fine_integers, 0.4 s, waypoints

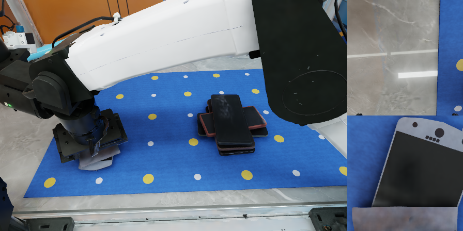R 179 195 26, 32 17 -93, 41 -91 -2, 78. L 285 372 107, 8 -1 -100, -7 -100 0, 77. Camera -108 26 392, 72 0 -70, -3 -100 -3
17925,19541,2625,-29310,-6276,-5344,7782,28483,37159,10671,31322,-1096,1216,7706

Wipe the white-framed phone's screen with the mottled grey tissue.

12941,18906,4241,-29099,-6199,-4822,6676,28468,37167,10688,31328,-1075,1213,7594
